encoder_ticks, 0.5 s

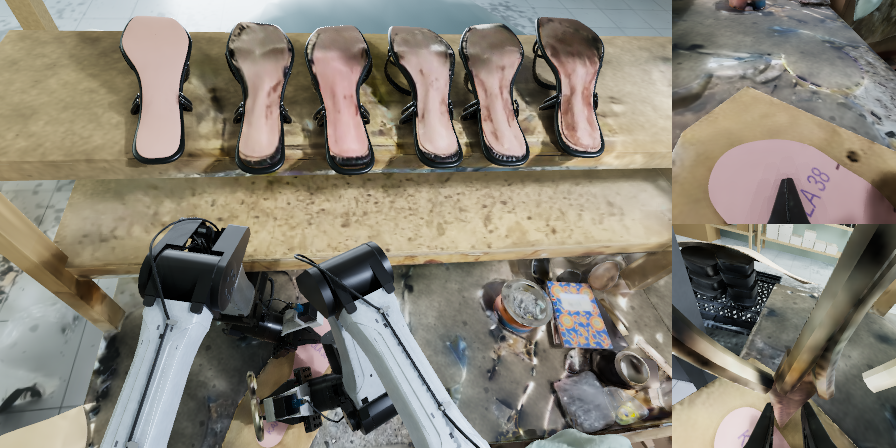R joints 22 174 42 81 -64 -59, 182 58 72, -8 94 -34, 97 15 19, 22. L joints -14 174 85 3 64 79, 314 -50 18, -18 -88 -45, -98 16 8, 0. Camera 62 -7 815, 56 -12 -82, -11 -99 7
2300,4028,2528,2974,1323,1375,22,1888,4026,3015,2087,2771,2948,0

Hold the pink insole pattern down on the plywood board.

2257,4020,2525,2969,1325,1364,0,1889,4053,3015,2080,2728,2946,0
